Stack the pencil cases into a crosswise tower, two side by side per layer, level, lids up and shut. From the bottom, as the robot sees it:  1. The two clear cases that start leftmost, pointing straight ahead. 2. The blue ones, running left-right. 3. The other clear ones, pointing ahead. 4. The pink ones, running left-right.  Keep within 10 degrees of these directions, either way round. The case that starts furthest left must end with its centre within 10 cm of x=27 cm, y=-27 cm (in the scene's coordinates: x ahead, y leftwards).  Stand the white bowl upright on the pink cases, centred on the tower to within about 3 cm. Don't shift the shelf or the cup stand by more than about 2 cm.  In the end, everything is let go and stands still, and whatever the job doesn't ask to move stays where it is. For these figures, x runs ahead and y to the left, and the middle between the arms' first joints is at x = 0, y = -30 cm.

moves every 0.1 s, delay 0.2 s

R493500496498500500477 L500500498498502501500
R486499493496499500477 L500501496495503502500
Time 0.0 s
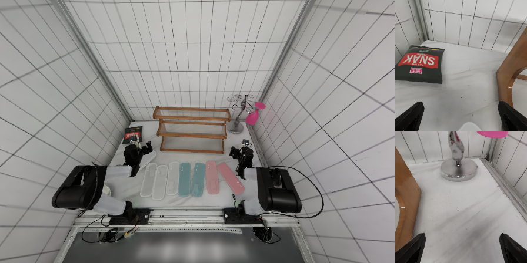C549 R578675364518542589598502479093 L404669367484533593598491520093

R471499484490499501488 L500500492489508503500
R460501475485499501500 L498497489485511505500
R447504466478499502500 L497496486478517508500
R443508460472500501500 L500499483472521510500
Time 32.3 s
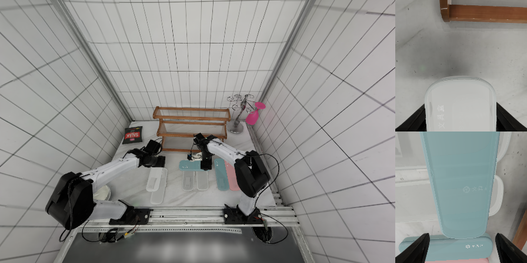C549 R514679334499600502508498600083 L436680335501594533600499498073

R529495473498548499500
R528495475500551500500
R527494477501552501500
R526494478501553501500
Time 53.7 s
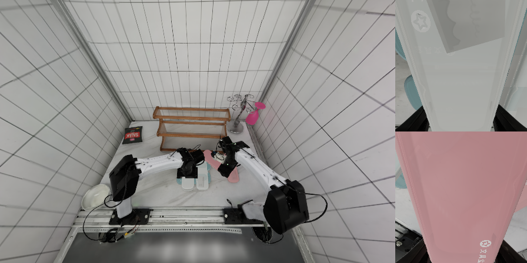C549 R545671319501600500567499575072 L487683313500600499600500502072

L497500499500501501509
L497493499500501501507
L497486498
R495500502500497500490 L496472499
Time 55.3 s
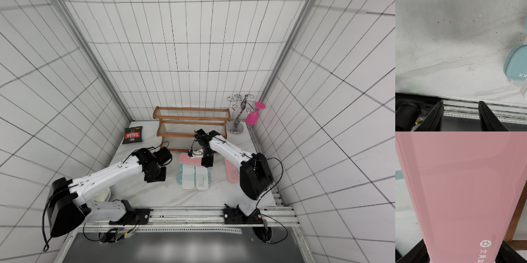C549 R515672335500600501508499600072 L444668303496600499599504513044

R500520497499496500490 L419503477498504506500
R501519496498497499490 L420504475498505506500
R501516496498497499490 L421505474497507507500
R501512496498497500490 L423505474496510506500
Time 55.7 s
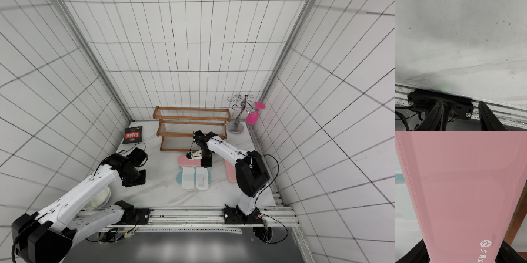C549 R513676336500600502501498600072 L418668298493600500597507522044

R502510495 L425505476496512506500
R502509494 L433505480497514505500
R502508495 L441506485498516505500
R502508494 L457506492499516504500
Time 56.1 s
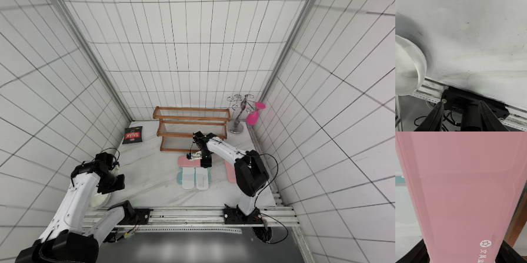C549 R513678336500600502500498600072 L392668290489599497594512531044

R502506495 L467504498500514503500
R501503497499499499514 L481502503502512503500
R500500498499500500511 L488500504502509503500
R500492499500500500510 L493499505503506503500
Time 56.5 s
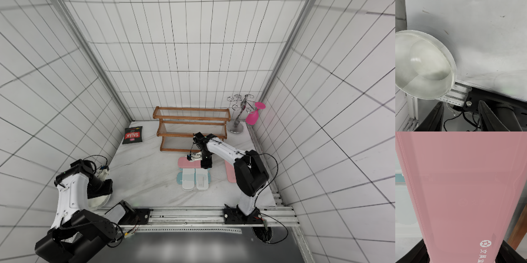C549 R513679335500600501499499600072 L379669286487599495596514524044

R500485499 L495499504503504503500
R502471499500501499500 L495499504503503503500
R503458499500503500500 L496499503503502502500
R512461497500510500510 L497499503502501502500
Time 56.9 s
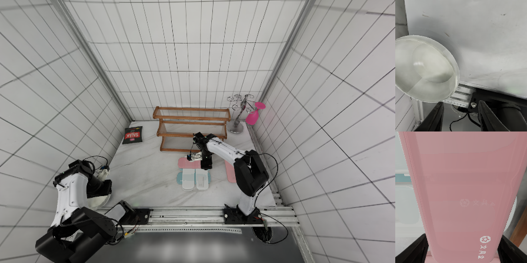C549 R513678335500600500499500600083 L378669286487599495597514519044

R523470492499518499510 L499500502
R535483488499529499505
R544491488499538499500
R548499487499545499500
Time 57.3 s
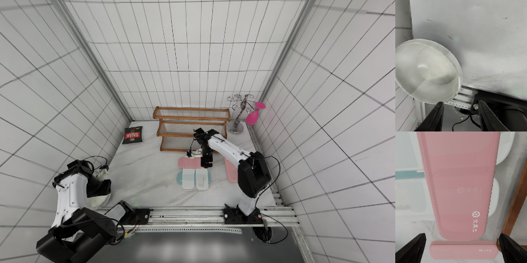C549 R515670335499600501506499600092 L377669287485599497597516518044

R546501490500548499500 L501501499
R543502493502550500500 L501501499
R541503496503550500500 L501501499
R541503497504551500500 L502501499
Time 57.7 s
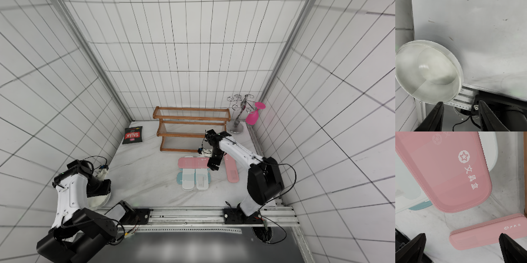C549 R531672331501600497546502589092 L377669287484599498597516518044

R541503498504551500500 L501501499
R541503498504550499500 L501501499
R541503498504549499500 L501501499
R537503498504544499500
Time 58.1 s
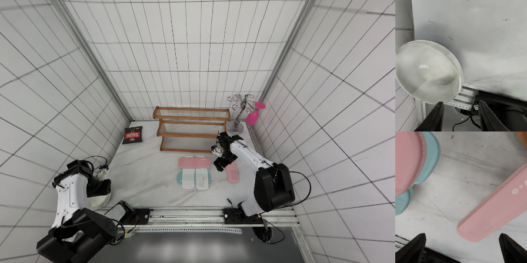C549 R545675328500600496582502557092 L377669287484599498597516518044

R534502499504539499500
R525500500504530499500
R519498501504523499500
R511497502504514499500
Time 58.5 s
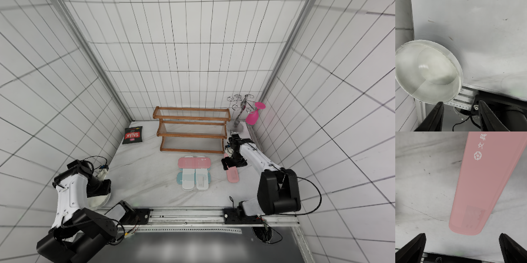C549 R557678326500600497598501518092 L377669287484599498597516518044

R506495502504509499500
R504495502504506499500
R504494502503504499500
R504495502503504499500
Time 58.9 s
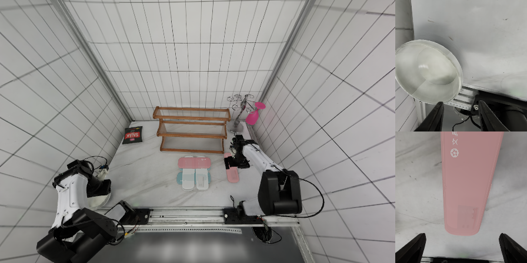C549 R560678326499600498600501506092 L377669287484599498597516518044

R504495502503504498500
R503495501503503498500
R503497501502502498500
R502499500
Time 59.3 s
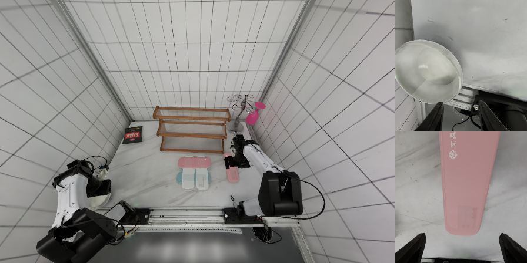C549 R560678326499600499600501503092 L377669287484599498597516518044

R502501500
R502501500
R502501500
hold
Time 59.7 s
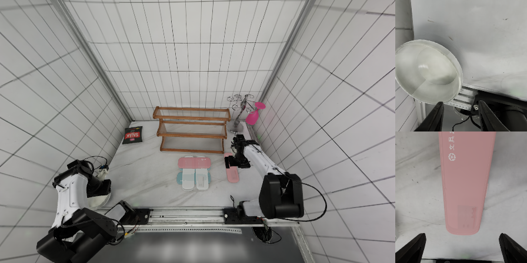C549 R560677326499600501600501502092 L377669287484599498597516518044

hold
hold
hold
hold
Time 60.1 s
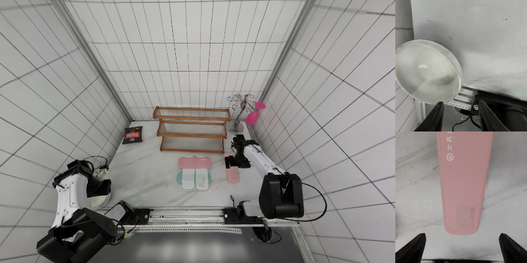C549 R561677326500600501600500502092 L377669287484599497597516518044

R499508500499500501500 L498508500
R499516500499501501500 L495515500
R499529500499502501500 L492527500
R498538502 L487534501
R498538504 L486533503502501502500
R498533508503502501500 L485529506503502503500
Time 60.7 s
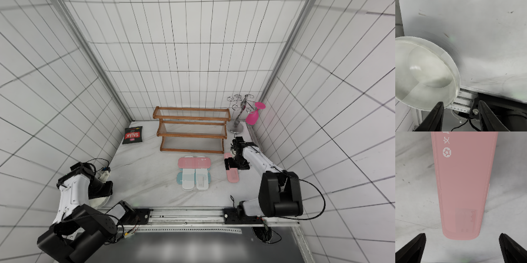C549 R561683325500600499600500501092 L377675285487599495597514519044

R498524511504502501500 L485520508504503505500
R498518511504501501500 L487516508504502505500
R498513509503501501500 L489511507504502504500
R498511506 L491508505503502503500
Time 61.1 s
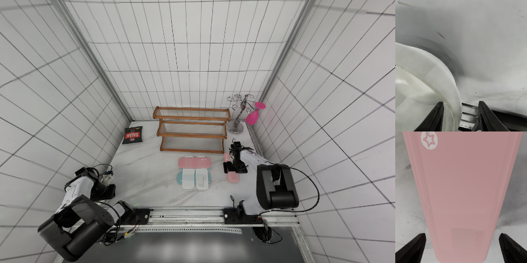C549 R561693325501600498600499500092 L375686285487599494597514519044

R498507504 L493504504502501502500
R498505502 L495501504
R498500501500500501460 L496497503502501501460
R498497500500500501460 L497494503502501501460
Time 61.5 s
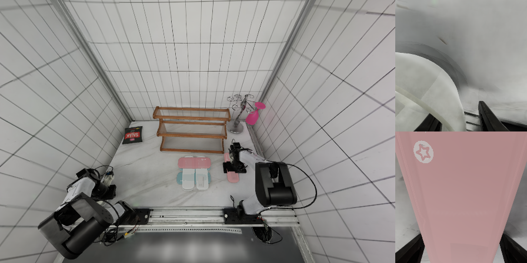C549 R561696326500600500600500500092 L373688285485599496597515519044

R498497500499500501460 L497494503501501501479
R498497500499500501460 L499496502501501500489
R498490498499500501460 L501498501500501499490
R498483495500500501460 L501498501500501499490
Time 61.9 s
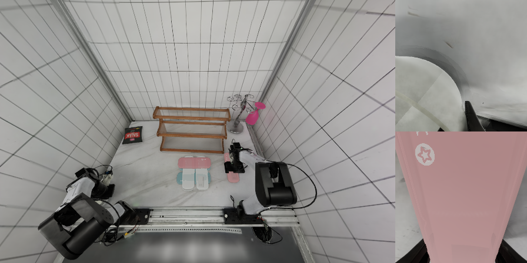C549 R561696326500600501600500500072 L372687286483599497597517518010

R498467492 L501491501501501499490
R498451492 L501483500
R493437492500496501490 L502464501
R488429489499492500490 L499445503
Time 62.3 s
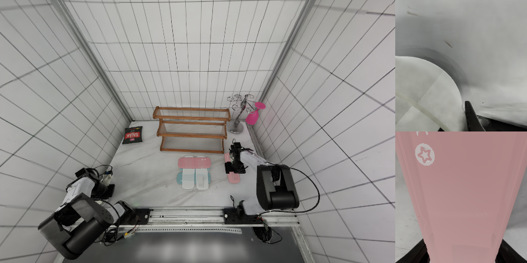C549 R561692325500600500600500499072 L373687286484599497597516518010

R479441484497484500490 L506432508502507503491
R471454479495477500490 L518429509501512503491
R464474477494469499490 L544447511500522501491
R459486479495463499490 L561463510498528500491
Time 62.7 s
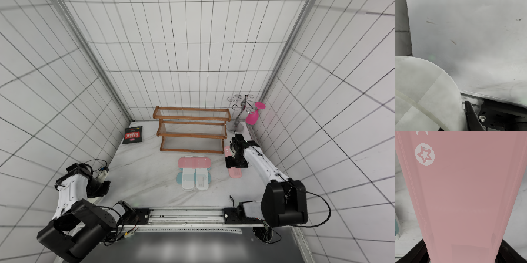C549 R557672325500600505600500508072 L374672288485599499598515515010

R456492484497459499490 L573482511498533500491
R455493490499457500490 L573489512498534501491
R455494494500456501490 L571493516500532502491
R454496496500455501490 L568495520502530503491
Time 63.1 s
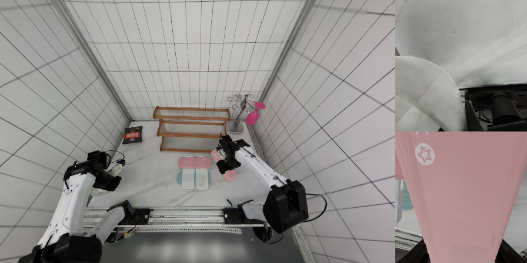C549 R543669319500600500590499544072 L395663294487599504596513474010

R454497496500454501490 L560495522504525503491
R452497497500454501490 L554493526507522502491
R451496496501455502490 L540492525508514501491
R450496494501456502490 L529490524509510499491
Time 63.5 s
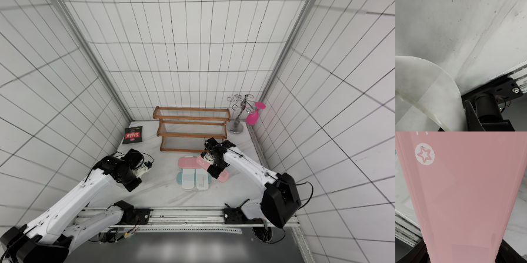C549 R528669316501600499561500579072 L419664297489599503575510434010

R455496494501460502490 L515490519509504500491
R460496494501465502490 L506490515508501500491
R470497497500474502490 L502490512507500500491
R477496498500480502490 L501490512507499500491
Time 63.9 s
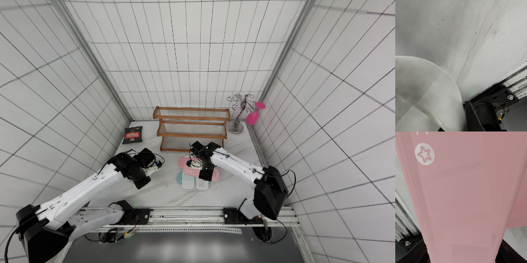C549 R513669314502600499522500597072 L428664301490599506566511426010

R485496500500487502490 L501490512507499500491
R490496500500492502490 L501490512507499500491
R493496500500495502490 L501492510506499500491
R493496501500496502490 L500495506504500501491
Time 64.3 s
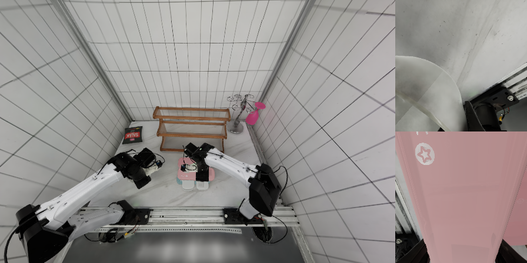C549 R508670313501600500505500600072 L428663302490599507566512426010

R493496501500497502490 L499498503
R493496501500497502490
R494497500
R496498499
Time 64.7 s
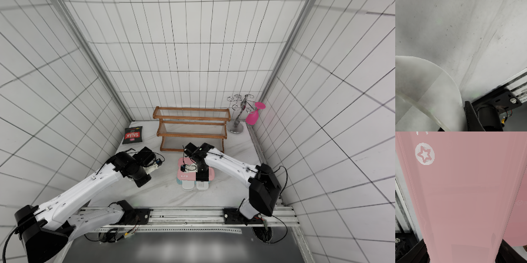C549 R507669313501600500502500600072 L428662303489599511567516427010

R498499499
hold
hold
hold
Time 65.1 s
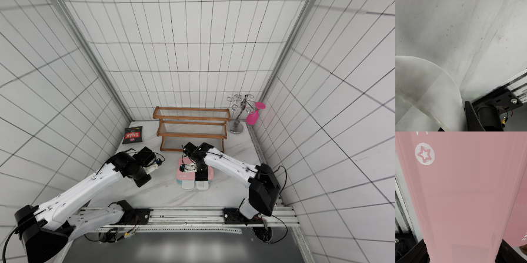C549 R506669313500600501501499600072 L428662304489599511567516427010

hold
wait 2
R501509499
R501517499
R501526499
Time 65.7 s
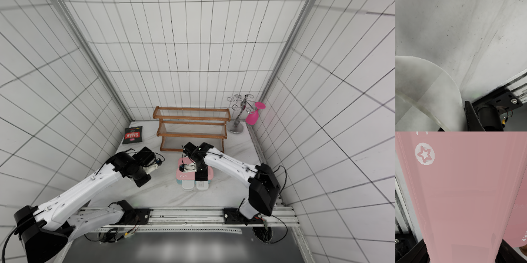C549 R506669313500600500500500600072 L428662304489599512567516427010

R502532499
R500529500
R498524501
R497518502
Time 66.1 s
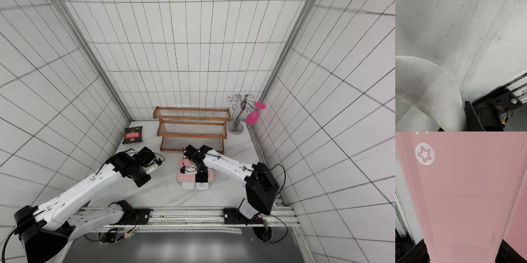C549 R507675312501600499500501600072 L428662304489599512567516427010

R498515502
R499511500
R500508499
R501503499500501500514
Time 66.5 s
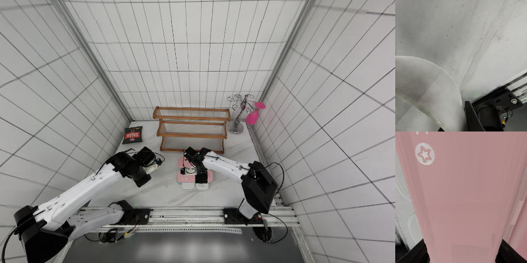C549 R506679313500600500500500600072 L428662304489599512567516427010

R502499498500501499509
R502491498500501499508
R502483498
R504469498
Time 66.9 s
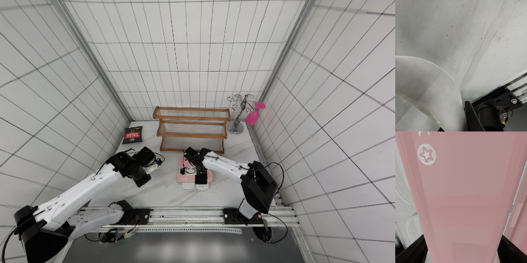C549 R506679313500600500500500600082 L428662304489599512567516427010

R509460497500503499500
R531462493500511499500 L508499500500503500491
R553467490499520499500 L515499500500507500491
R577481487498530498500 L533497502500515500491
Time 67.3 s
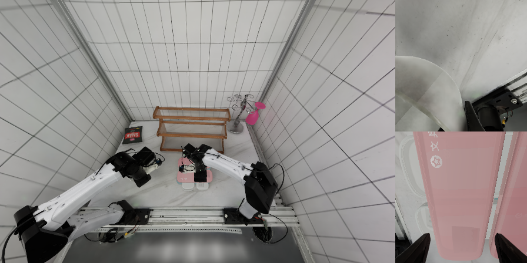C549 R505671314499600501501499600081 L428662304489599512566516427010

R588494485497536497500 L546497504499521500491
R591504482496538496500 L563497506499529500491
R588506483497538497500 L573496507499534500491
R579505485498534498500 L579496507500537500491
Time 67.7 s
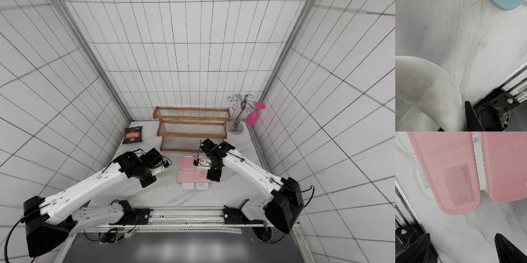C549 R527664313498600502530499595081 L439660304491599514551516416010

R570505486498530498500 L581496507499539499491
R551505487498520498500 L579497506499540499491
R537506488497512498500 L579497505499541500491
R520506490498505498500 L571503503499538500491
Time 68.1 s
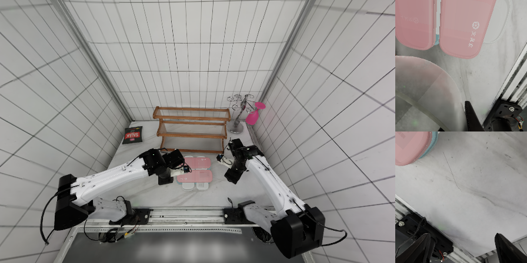C549 R553664310499600502566499575081 L465658306498599516514517402010

R510505491 L562507502498535501491
R505505492 L540517500498525501491
R504504493 L524524499498516501491
R504504493 L510525498498509501491
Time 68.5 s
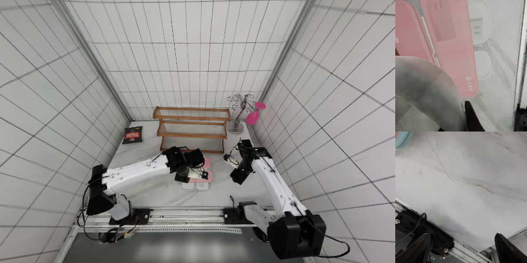C549 R559664309499600502571500570081 L487658309505598517478517404010

R504504493 L505525497497505501491
R504503494 L503524497497503501491
R504502497 L503522497497501501491
R503501498 L503517497
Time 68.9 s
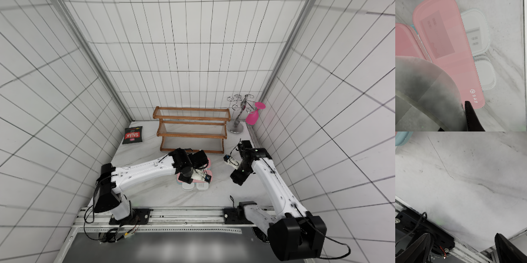C549 R559665308499600501571500571081 L491662309506598516468517407010

R502501499 L503514497
L502513497
L501513496497500501491
L501513496497501501491
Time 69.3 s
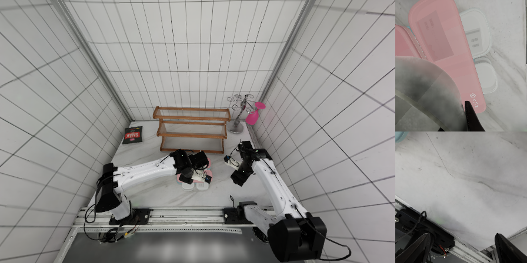C549 R560666308500600501571499570081 L491663309506598516468518407010

L501511496497501501491
L501506498498500501526
L501500499499500500526
L500499499500500500520
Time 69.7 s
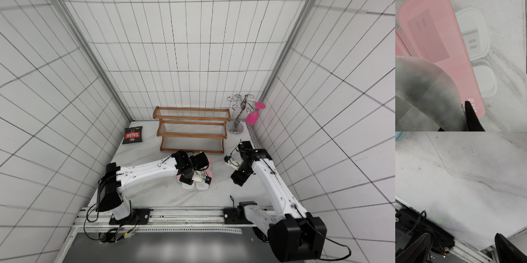C549 R560666308500600501571499570081 L491666309505599515467516407012

hold
L498493498
L497486498
L496473498
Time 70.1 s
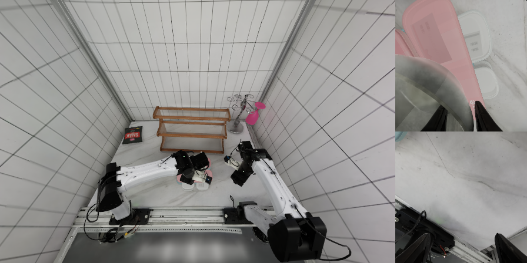C549 R560666308500600501571499570081 L492666309507599515468517407034

L494462498
L476465496498492503500
L459473495496485503500
L435486493495474503500
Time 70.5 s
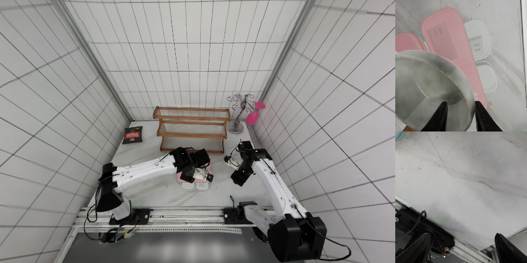C549 R560666308500600501571499570081 L494658310509598516468518407034

L420492493495466501500
L412499492494460500500
L415503492495458499500
L419507492494458498500
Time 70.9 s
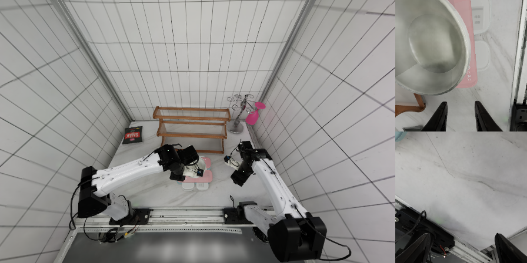C549 R560666308500600501571499570081 L477654309505599515490516402034

L421508491494458498500
L429507490494462498500
L438506489494467498500
L455505489495476499500
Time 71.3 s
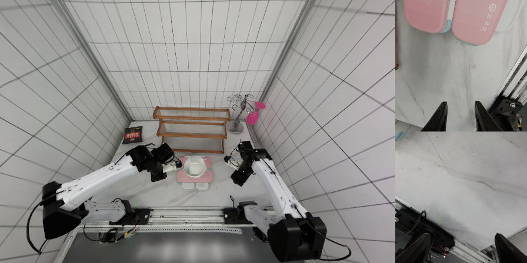C549 R560666308500600501571499570081 L450656309501599514532513406034

L467505489495483500500
L482504489495490500500
L489503489496495500500
L493501490496497500500
